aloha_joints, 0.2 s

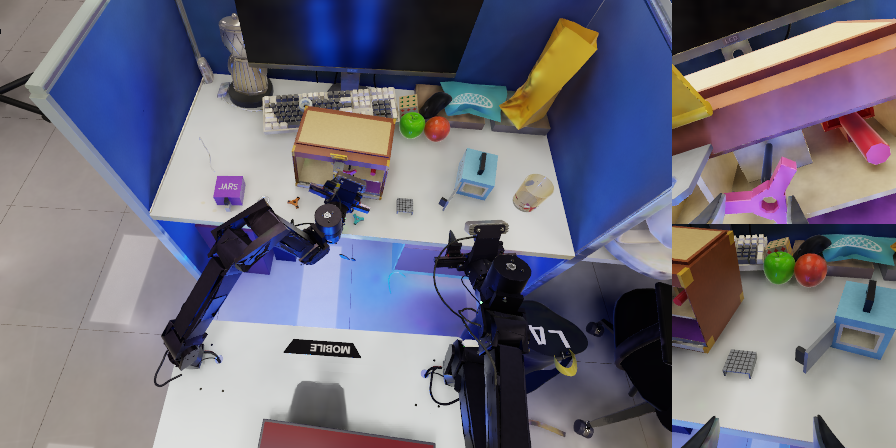R joints -7 26 24 -15 -15 -4, 264 -294 197, 93 13 -33, 13 -99 -1, 43. L joints -47 135 68 70 -36 21, 470 -30 106, 98 -18 1, -17 -94 -31, 32. Camera -118 -21 908, 48 1 -88, 6 -100 2
[-0.819, 2.358, 1.179, 1.213, -0.621, 0.367, 0.36, -0.125, 0.460, 0.411, -0.269, -0.268, -0.065, 0.49]

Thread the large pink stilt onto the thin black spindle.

[-0.807, 2.368, 1.208, 1.189, -0.612, 0.374, 0.24, -0.125, 0.460, 0.411, -0.269, -0.268, -0.065, 0.50]
